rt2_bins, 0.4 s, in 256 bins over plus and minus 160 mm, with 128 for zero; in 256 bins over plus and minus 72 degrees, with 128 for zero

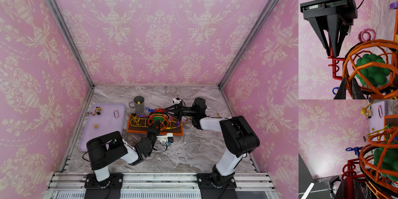R 329 -43 218, 7 100 -1, -23 0 -97, 15. L 272 9 179, 92 -38 5, 5 -1 -100, 11. Camera -120 58 882, 63 0 -78, 0 -100 0

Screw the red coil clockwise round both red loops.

0 128 128 128 128 128 128 255 130 128 124 128 128 128 200
